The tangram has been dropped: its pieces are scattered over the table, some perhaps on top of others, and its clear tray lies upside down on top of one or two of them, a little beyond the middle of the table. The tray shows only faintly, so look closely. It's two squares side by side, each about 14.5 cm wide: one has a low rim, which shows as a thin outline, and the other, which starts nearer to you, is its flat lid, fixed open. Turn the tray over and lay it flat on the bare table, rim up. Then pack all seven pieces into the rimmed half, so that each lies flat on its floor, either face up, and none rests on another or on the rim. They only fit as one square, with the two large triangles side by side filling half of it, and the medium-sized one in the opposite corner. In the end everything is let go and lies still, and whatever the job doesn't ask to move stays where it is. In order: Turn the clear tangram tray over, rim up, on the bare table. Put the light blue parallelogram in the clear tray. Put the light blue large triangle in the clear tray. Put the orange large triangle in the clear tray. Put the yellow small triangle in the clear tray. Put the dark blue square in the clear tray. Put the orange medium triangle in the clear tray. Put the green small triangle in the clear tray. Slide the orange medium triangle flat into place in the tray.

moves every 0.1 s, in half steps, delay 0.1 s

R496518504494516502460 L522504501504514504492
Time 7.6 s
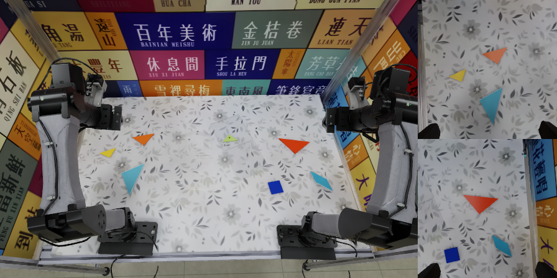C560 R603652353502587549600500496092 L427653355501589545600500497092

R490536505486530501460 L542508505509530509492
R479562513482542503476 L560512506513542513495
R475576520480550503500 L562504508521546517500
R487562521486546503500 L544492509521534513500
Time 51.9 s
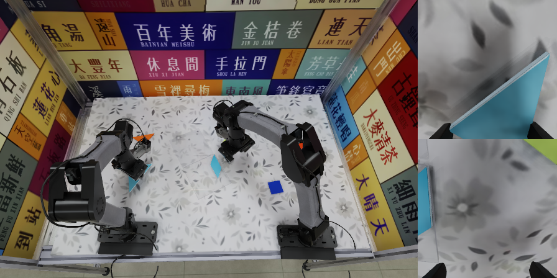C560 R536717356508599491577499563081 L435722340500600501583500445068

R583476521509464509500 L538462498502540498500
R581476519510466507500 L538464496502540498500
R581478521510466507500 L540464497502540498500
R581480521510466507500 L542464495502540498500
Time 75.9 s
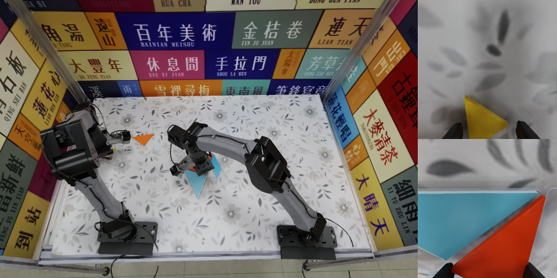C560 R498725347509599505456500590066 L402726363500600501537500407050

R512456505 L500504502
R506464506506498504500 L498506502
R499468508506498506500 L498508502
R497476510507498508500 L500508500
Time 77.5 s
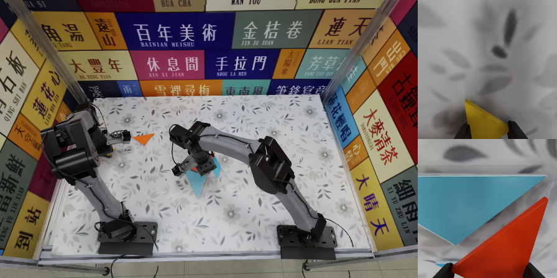C560 R500722346509599507455498589066 L402727363500600502537502407034

R502506502 L502504496498500498505
R502504502 L502504496
R502504502 L502504496
R502504500 L504504498
R502504500 L504504496
R502504498 L502502498
L502504496
L502502498
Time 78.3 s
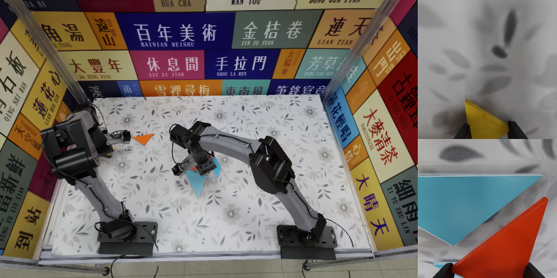C560 R500722347508599507455498589065 L402727363500600502537502407034

L502502498
L502502498
L502502498
L504502498
L504502498
R500506502502500494500 L502502498
R502510504505498490500 L502502496
R502512502503498492500 L502502496
R500514500503498492500 L504502498
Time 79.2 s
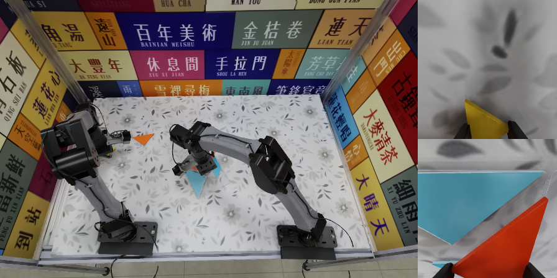C560 R501722347510599508455497589065 L402727363500600502537502407034

R498518498500498494500 L502502498
R498520498 L502502498
R498524498 L502502496
R496524496 L504502498
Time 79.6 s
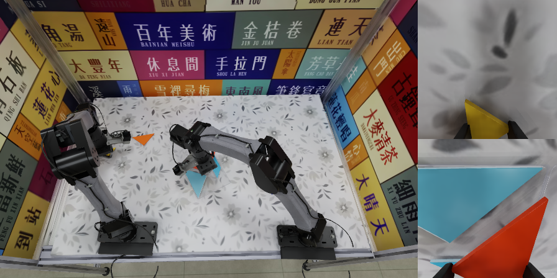C560 R501722348510599509455496589065 L402727363500600502537502407034

R496524496 L504502498
R498524496 L502502496
R498524496 L502502496
R498524496 L502502496
R498522498 L502502498
R498514498 L504502498
R496502500 L504502498
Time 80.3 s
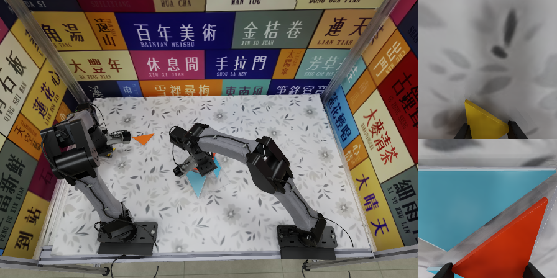C560 R501726348513599508455499589065 L402727363500600502537502407034

R494494500 L502502498
R494494500 L502502496
R494494500 L502502496
R494494500 L502502498
R494494500 L504502498
R496494502 L504502498
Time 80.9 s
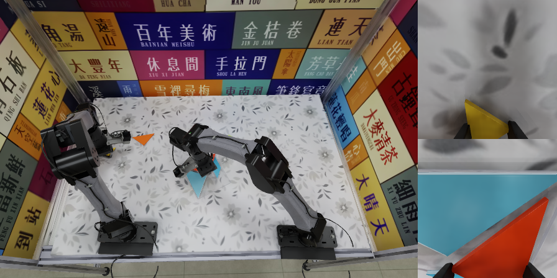C560 R501726347513599508454499589065 L402727363500600502537502407034

R498496502 L502502496
L502502496
L502502498
L502502498
R496498500 L504502498
R492498497 L502502498
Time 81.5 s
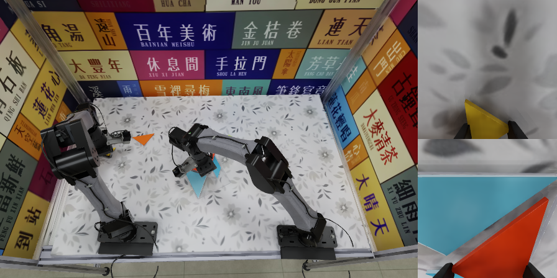C560 R501726347512599509454498589065 L402727363500600502537502407034

R488500495 L502502498
R491506491 L502502496
R493510488496502496500 L504502498
R499512488494504494500 L504502498
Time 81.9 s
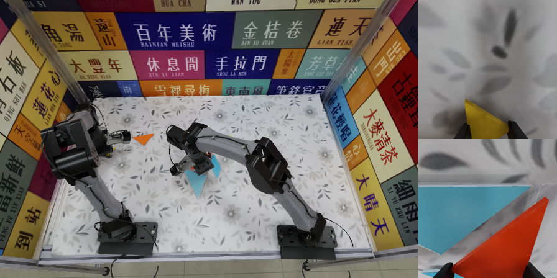C560 R497724348509599511453495588065 L402727363500600502537502407034

R503512486494504494500 L502502496
R507510486495504492500 L502502496
R511510485495504492500 L502502496
R511510485495504492500 L504502498
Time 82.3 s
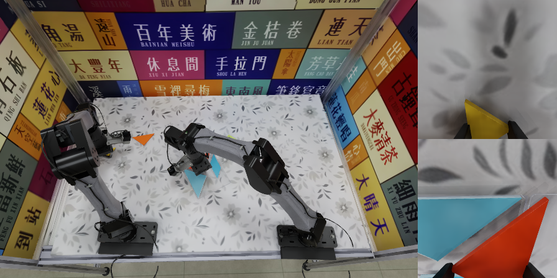C560 R495724348509599511454494589065 L402727363500600502537502407034

R515512485495504492500 L504502498
R515510487495502492500 L502502498
R515512489494502494500 L502502496
R513510489494502494500 L502502496
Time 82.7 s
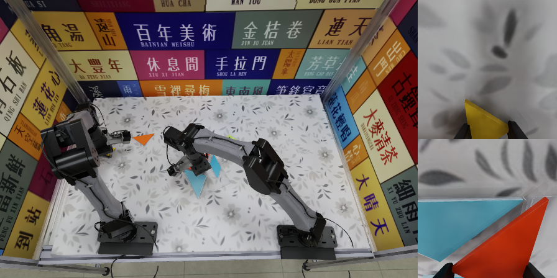C560 R496724348510599510455495589065 L402727363500600502537502407034

R508508493496502496500 L502502498
R507506492 L502502498
R504504496 L504502498
L504502498
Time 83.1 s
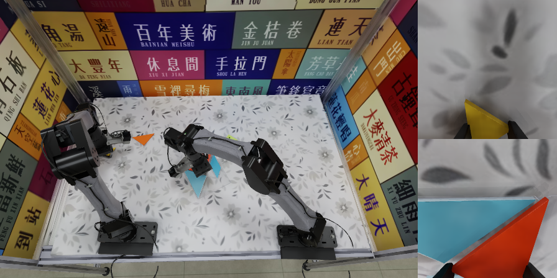C560 R497725347512599509455497589065 L402727363500600502537502407034

L502502498
L502502496
L502502496
L504502498
L502502498
R502500496 L502502498
R504502496 L502502496
R504502494498498500500 L502502498
R506502494 L504502498
R502500496 L502502498
L502502498
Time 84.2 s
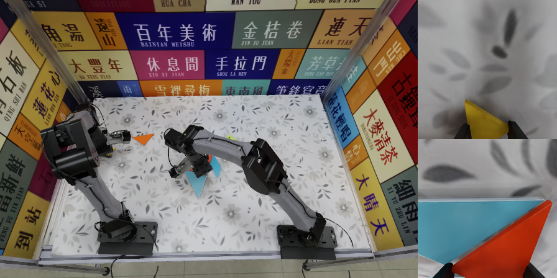C560 R498726346513599508455499589065 L402727363500600502537502407034

R500496498 L502502496
R500496498 L502502498
R498496498 L502502498
R500496498 L502502498
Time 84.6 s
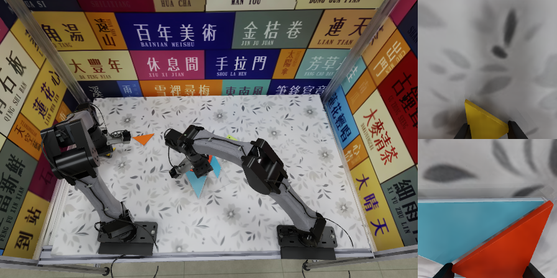C560 R498726346513599509455498589065 L402727363500600502537502407034

R500496498 L504504496
R500496498 L502502498
R498496500 L502502498
R498496500 L502502498
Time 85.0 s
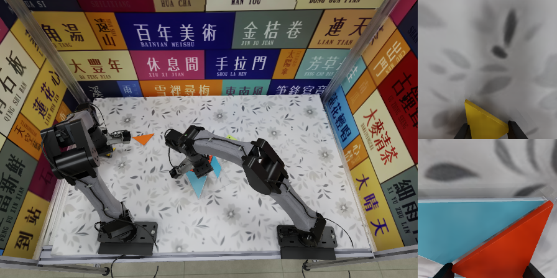C560 R498726346513599509455498589065 L402727363500600502537501407034

R498496500 L502502498
R498496500 L502502498
R498496500 L504502498
R498496500 L504502498
R498496500 L502502498
R498496500 L502502496
R498496500 L502502496
R498496500500500500514 L502502498
R498494500500500500510 L504502498
R498496500500500500506 L504502498
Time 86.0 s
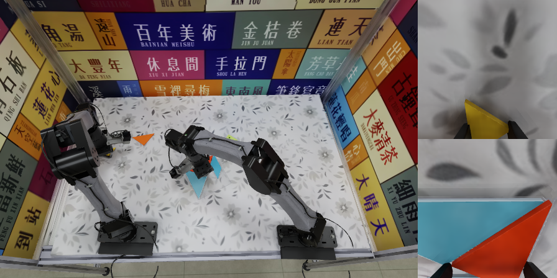C560 R498726346513599508455499589077 L402727363500600502537501407034

R498496502 L502502498
R498496504 L502502496
R498496504 L502502496
R496496504 L502502498
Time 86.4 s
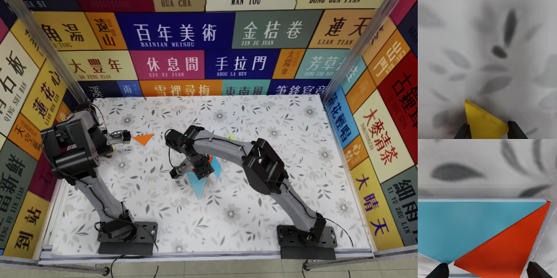C560 R498726346513599507455499589076 L402727363500600502537501407034

R496496506 L504502498
R496496506 L502502498
R498498504 L502502498
L502502496
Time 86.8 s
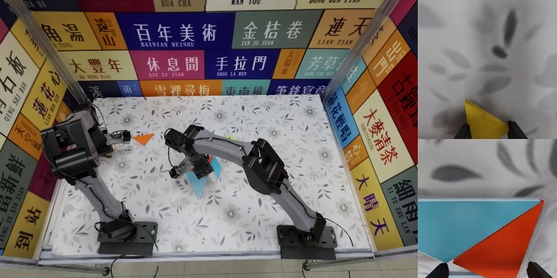C560 R498725346512599508455499589076 L402727363500600502537501407034

L502502498
L502502498
L502502498
L502502498
L502502498
L502502498
R500478500 L504486498
R500454500 L502470498
R526446494500504502487 L522458493500508498500
R557452484498508502487 L539446488500514498500
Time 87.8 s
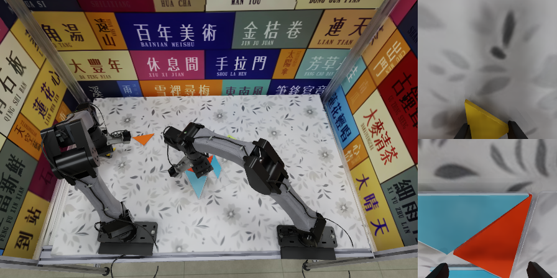C560 R497721346511599509455497589070 L402727363501600501537500407034

R578456477496510502493 L545438489502518500500
R579460481497512508500 L559434486504528500500
R581470491501514512500 L563436484508534501500
R581486491499516514500 L563444480506536498500
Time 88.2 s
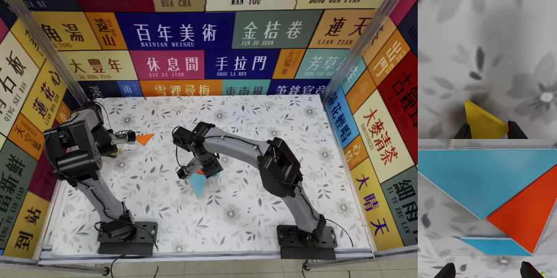C560 R511715341515599506457501590064 L411723361504600499527498404034

R575492491501514514500 L569448480506538498500
R569496490501514516500 L575450481506538498500
R569498488501512516500 L578452477508538499500
R569498490501512516500 L582452477508538499500
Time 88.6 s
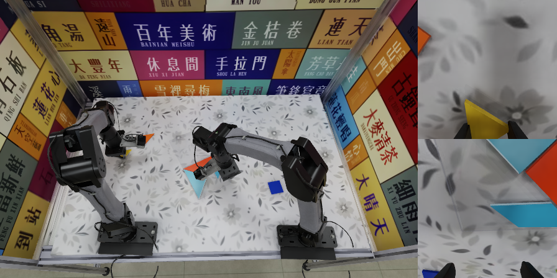C560 R525714337513599503464502593064 L423721358507600498508498400034

R567500490501510516500 L582454475508536499500
R567502488501508516500 L584458477508536499500
R547504493501506514500 L559462480506526500500
R547504493501506514500 L559462482506524498500
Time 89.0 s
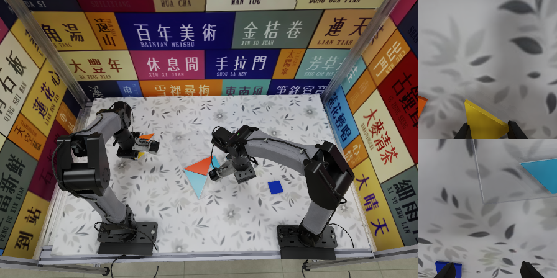C560 R538713334511599502469501595064 L437719355509600497489498401034

R551508491501506514500 L563462480506524498500
R567510484501506512500 L580462475506530498500
R551506489501504512500 L564462478508522499500
R549508489503504512500 L561464480508520499500
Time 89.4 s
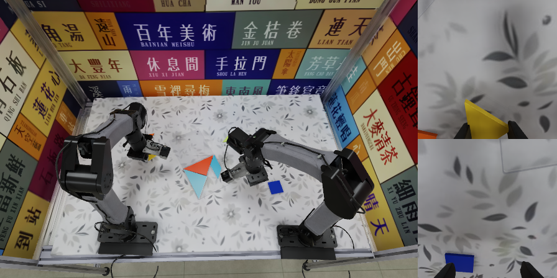C560 R548714332508600501472501596064 L448718353511599495473498404034

R553512487501506512500 L563466480506520498500
R569516482499508512500 L578466477506524498500
R551510489501506512500 L561466482506518496500
R549516489501506512500 L561466484506516496500
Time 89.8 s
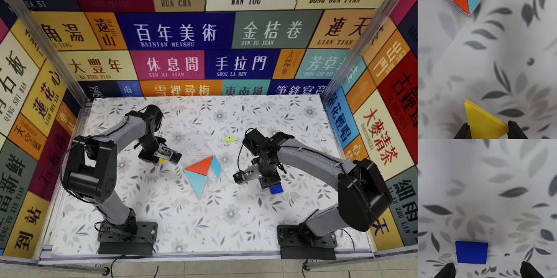C560 R557714330506600501476501597064 L458717349511599493462498408034

R551522485501506514500 L565466486506518496500
R565528480499510514500 L581466483506522496500
R547522487501506512500 L567466492506518496500
R518524495503500510500 L565470494506518496500
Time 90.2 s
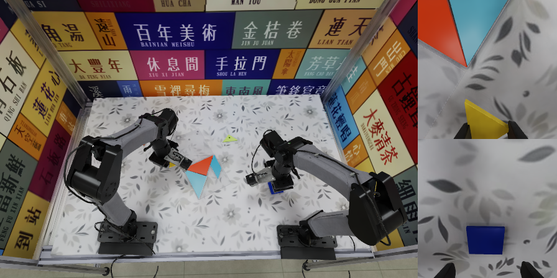C560 R568716326503600499484501599064 L471716345512599492448499415034

R498530502503498510500 L569472492504520496500
R494536502501498508500 L583474487504526496500
R494532502501500508500 L567472492504518494500
R496526502502500506500 L565474494504520494500
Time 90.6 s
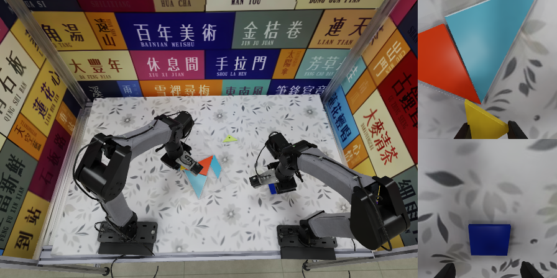C560 R568719326501600500482500598064 L482717342512599489437499423034

R496522500500502506500 L571474493502524494500
R498518500 L581474491502528494500
R498518498 L587476484502538494500
R498518498 L577476483500538494500
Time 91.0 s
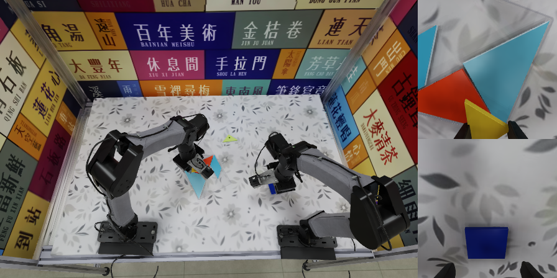C560 R568720327500600501482499598064 L493717340512598486427499431034

R500514498 L561476488502534494500
R498508500 L551480489500532494500
L541480489502528494500
L539482490502526496500
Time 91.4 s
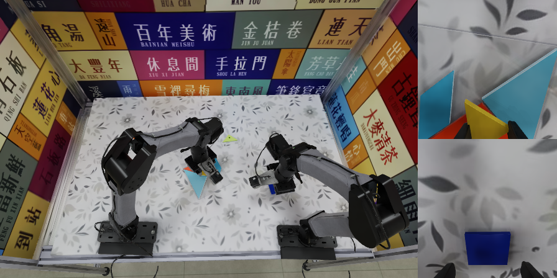C560 R568721327499600500483499598064 L501719338512598482418500442034

L533480490502522496500
L528478496502518496500
L518480499504512496500
L510484501504508496500
